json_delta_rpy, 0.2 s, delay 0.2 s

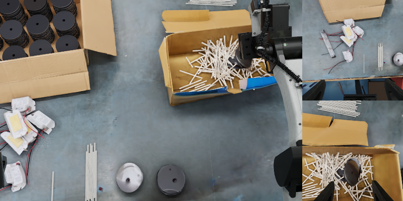R 607 -286 142, 54 2 -84, 10 -99 5, 58. L 268 355 311, 44 -1 -90, 1 -100 2, 94. Camera 119 14 1071, 33 -1 -94, -4 -100 0

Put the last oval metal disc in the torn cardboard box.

{"right": {"position": {"x": -36.3, "y": -1.3, "z": 10.4}, "rotation": {"roll": 0.0, "pitch": 1.3, "yaw": 0.0}, "grip": 1.00}}
